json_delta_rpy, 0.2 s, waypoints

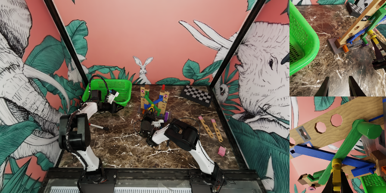R 383 6 131, 96 -27 1, 12 37 -92, 10. L 398 216 142, 38 -76 -53, -63 -63 45, 32. Camera -122 54 879, 64 0 -77, 1 -100 1

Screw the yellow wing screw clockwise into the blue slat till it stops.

{"right": {"position": {"x": 4.0, "y": 0.9, "z": 0.8}, "rotation": {"roll": 1.0, "pitch": -0.6, "yaw": 0.5}, "grip": 0.04}, "left": {"position": {"x": 0.0, "y": -0.1, "z": 0.2}, "rotation": {"roll": -0.1, "pitch": 0.0, "yaw": -0.1}}}
